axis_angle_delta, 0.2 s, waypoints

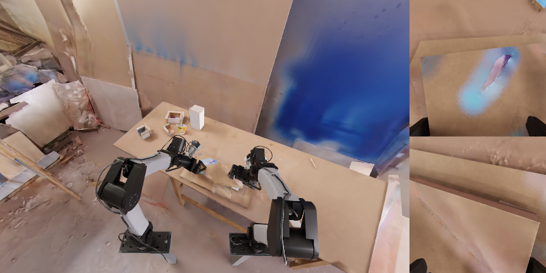R 268 -179 77, 34 34 -88, -22 -88 -42, 92. L 346 20 76, 28 -62 -73, -63 -69 35, 92. Camera -129 -34 835, 66 2 -75, 2 -100 -1

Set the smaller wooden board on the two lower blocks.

right position: 1.1 0.8 0.4; rotation: 0.63 -0.76 0.15 6.5; gripper: 9.2
left position: -1.8 -2.1 -0.1; rotation: -0.62 0.17 -0.76 8.5
